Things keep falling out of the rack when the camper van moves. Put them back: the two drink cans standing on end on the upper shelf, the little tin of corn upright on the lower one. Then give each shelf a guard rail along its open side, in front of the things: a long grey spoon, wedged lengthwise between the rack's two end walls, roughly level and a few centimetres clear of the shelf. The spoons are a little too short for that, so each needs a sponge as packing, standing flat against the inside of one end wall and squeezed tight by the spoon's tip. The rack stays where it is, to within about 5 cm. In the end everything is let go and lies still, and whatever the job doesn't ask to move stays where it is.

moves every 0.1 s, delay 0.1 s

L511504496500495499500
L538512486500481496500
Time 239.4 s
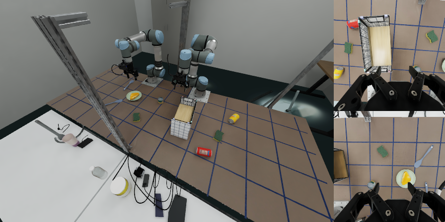C548 R413652487501600495409502542088 L526650443495599491407499538088

L576524477500463491500
L612534472499445487500
L598530477499453489500
L612533482498446487500
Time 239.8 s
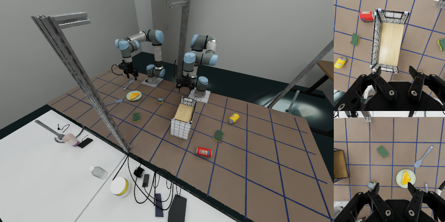C548 R413652487501600495409502542088 L540655438504600491401505513088

L609531490498448487500
L596527495498454489500
L570519498498466492500
L544512500499479495500
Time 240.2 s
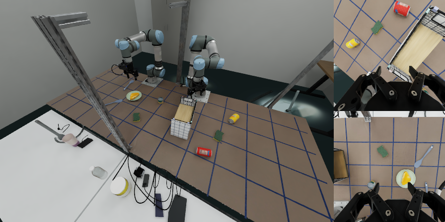C548 R413652487501600495409502542088 L566663434517598494405515471088

L524506500499489497500
L512503500500495498500
L506501500
L503500500
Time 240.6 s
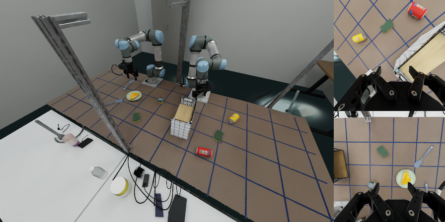C548 R413652487501600495409502542088 L574665434521598496410518459088

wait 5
L501502499500499500500
L506505494499495499500
L515511488499489498500
L526518480498482495500
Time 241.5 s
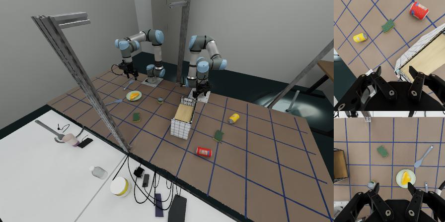C548 R413652487501600495409502542088 L575665434522597496411519457088

L539526473498474493500
L551534468497468491500
L563541464496461489500
L573547463495456487500
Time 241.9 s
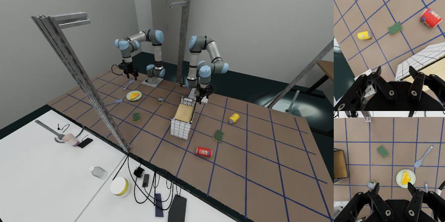C548 R413652487501600495409502542088 L585672427529596500425523438088

L583552463495452484500
L591556466494449482500
L597559471493447481500
L602561477492446479500
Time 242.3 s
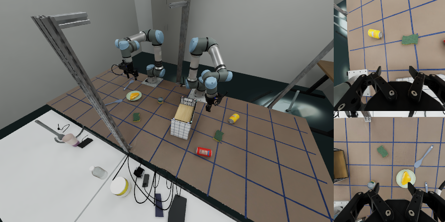C548 R413652487501600495409502542088 L605684418539592510459527413088

L604562484491446478500
L604562491490448477500
L602561498490450476500
L598558504490453476500
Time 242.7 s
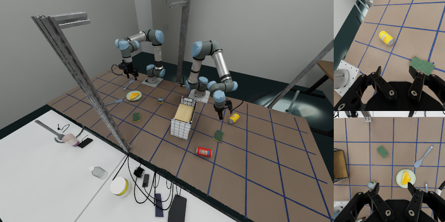C548 R413652487501600495409502542088 L629699414548585523506523403088

L592555510491456477500
L583550514491460478500
L573544516492465480500
L562538517493470482500
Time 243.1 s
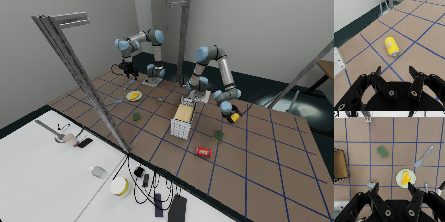C548 R413652487501600495409502542088 L649711415552578534539513409088

L549530515495476485500
L536522512496483489500
L523514508498489493500
L513508505499494496500
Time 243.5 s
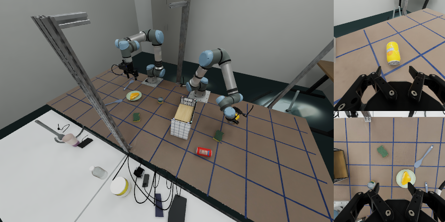C548 R413652487501600495409502542088 L661718419554573542559502419088

L507504503499497498500
L503502501
L502501501
hold
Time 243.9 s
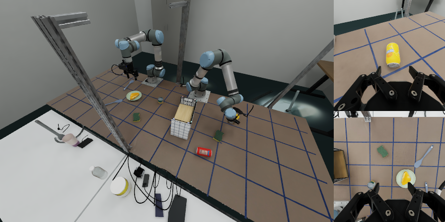C548 R413652487501600495409502542088 L664720420554572543562500421088

hold
hold
hold
hold
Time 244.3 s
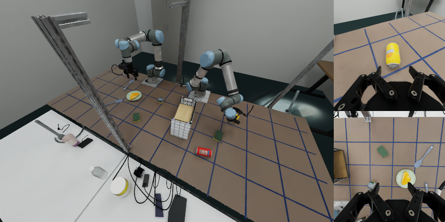C548 R413652487501600495409502542088 L664720420554572543562500422088

hold
L503504502
L506508505
L509512507
L511515509
L512517510
L513517511
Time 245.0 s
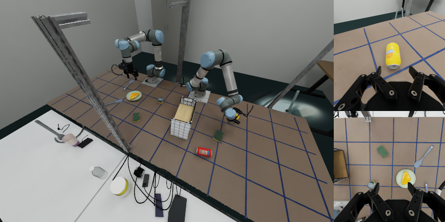C548 R413652487501600495409502542088 L666722421554572543562500422088

L513518511
L513518512
L511515510
L511514509
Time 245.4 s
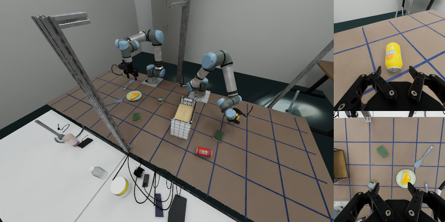C548 R413652487501600495409502542088 L669726424554572543562500422088

L511514509
L511514509
L510513509500499500500
L509513508
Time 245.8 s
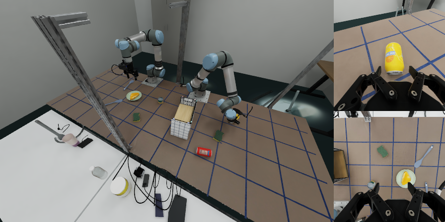C548 R413652487501600495409502542088 L672730427554572543562500422088

L509512507
L507509505
L505506504
L503504502
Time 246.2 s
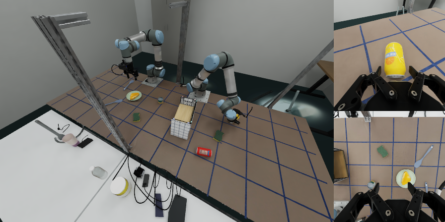C548 R413652487501600495409502542088 L674732428554572543563500422088

L501502501501500500460
L500501501501500500460
L500501500500500500460
hold
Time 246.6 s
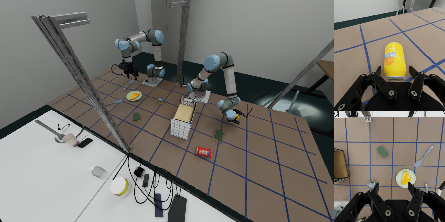C548 R413652487501600495409502542088 L674733429554572544563500422084

L500500499500500500460
L500500499500500500460
L500500499500500500460
L500500500500500500460
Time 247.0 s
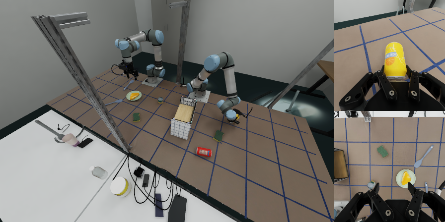C548 R413652487501600495409502542088 L674733429554572544563500422067

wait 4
L500494500
L500488500
L500482500
L500477500
L500474499
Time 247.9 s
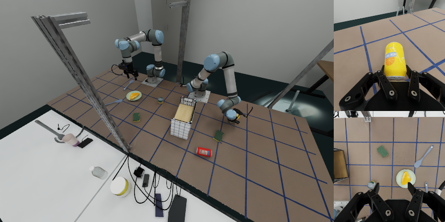C548 R413652487501600495409502542088 L674732429554572544563500422067

L500479499
L501485499
L501491499
L501495499
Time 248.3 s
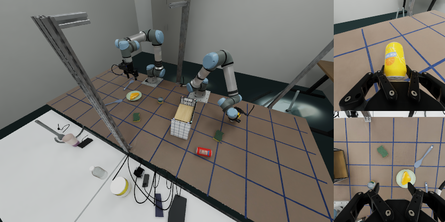C548 R413652487501600495409502542088 L674727429554572544563500422067

L501497500
L501497500
L501498500
hold
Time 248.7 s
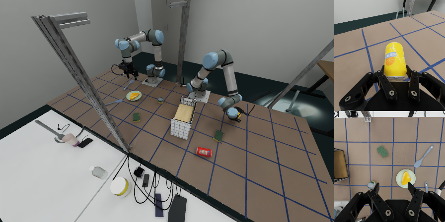C548 R413652487501600495409502542088 L674726429554572544563500422067

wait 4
R500502498
R498506494499499500500
R496514487497498499500
R494523478495497499500
R491533470493496499500
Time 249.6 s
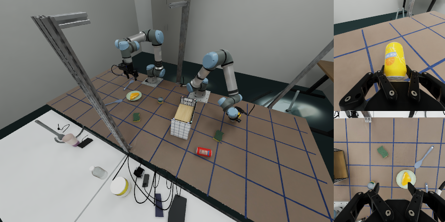C548 R413653486501600495409503541088 L674726429554572544563500422067

R488543462491495499500
R487551457489493499500
R486559452487492499500
R485565450485491499500
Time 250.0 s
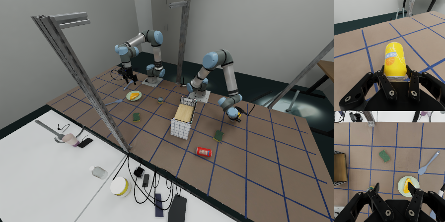C548 R410663477502599488407507537088 L674726429554572544563500422067

R486570450484490499500
R486574452483489500500
R488576455482488501500
R490577459481487501500
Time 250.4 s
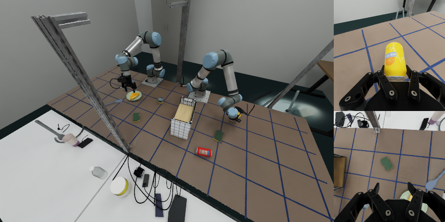C548 R407679465504597475405512528088 L674726429554572544563500422067

R493576464480486502500
R496573470480486503500
R499570477480486504500
R502565484480486505500
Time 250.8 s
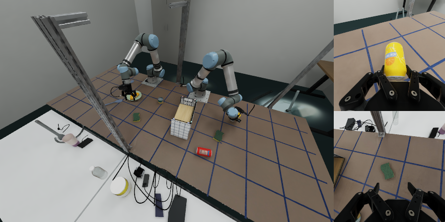C548 R405697456507592460402514516088 L674726429554572544563500422067

R505560490480487505500
R507554495481487506500
R510548500482487506500
R512541504483488506500
